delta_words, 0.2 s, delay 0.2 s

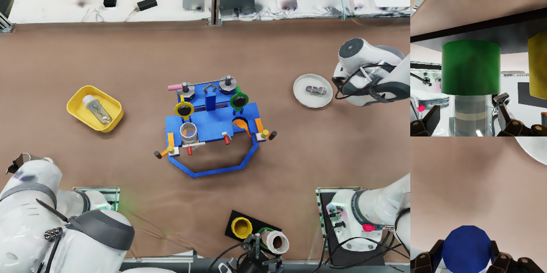R 681 818 489, 67 74 -1, -23 21 95, 62. L 220 842 -91, 69 20 69, -71 0 71, 76. Camera 934, -2 94 33, 100 2 0

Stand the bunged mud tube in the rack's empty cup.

R left 47 up 18 near 58 tipnear 8 ccw 7 tipleft 4 close 40 L left 14 up 9 near 12 tipaway 0 open 1
